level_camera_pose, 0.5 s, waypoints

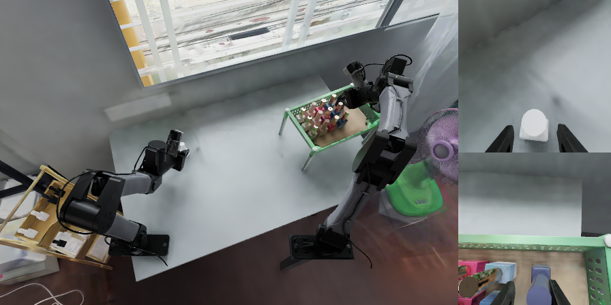R 418 766 639, -31 77 55, 89 4 45, 34. L -188 902 495, 36 55 76, 90 0 -43, 43. Camera 962, -1 88 47, 100 1 0
R604692410469577555589504545034 L453725374536555576590500457043

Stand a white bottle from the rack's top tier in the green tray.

R602679410470576558589501545035 L443708371532545583594499465044
